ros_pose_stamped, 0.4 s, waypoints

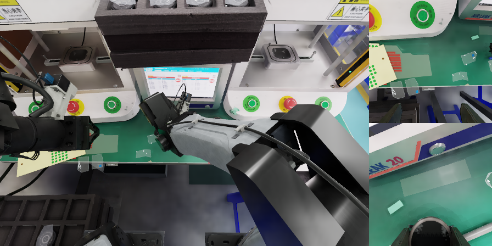R 340 36 39, 58 0 -82, -27 -95 -19, 46. L 241 246 183, 48 -8 -87, -1 -100 9, 66. Camera 55 4 548, 51 0 -86, 1 -100 0
right_pose: {position: {x: 0.3396, y: 0.0357, z: 0.0387}, orientation: {x: -0.940, y: 0.157, z: -0.298, w: 0.049}}
right_gripper: {position: 0.0455}
left_pose: {position: {x: 0.2407, y: 0.2463, z: 0.1832}, orientation: {x: 0.968, y: 0.008, z: 0.248, w: 0.044}}
left_gripper: {position: 0.0655}

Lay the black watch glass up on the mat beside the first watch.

right_pose: {position: {x: 0.3603, y: 0.0363, z: 0.0301}, orientation: {x: -0.939, y: 0.087, z: -0.331, w: -0.032}}
right_gripper: {position: 0.0387}
left_pose: {position: {x: 0.2367, y: 0.2585, z: 0.1792}, orientation: {x: 0.971, y: 0.004, z: 0.239, w: 0.003}}
left_gripper: {position: 0.0657}
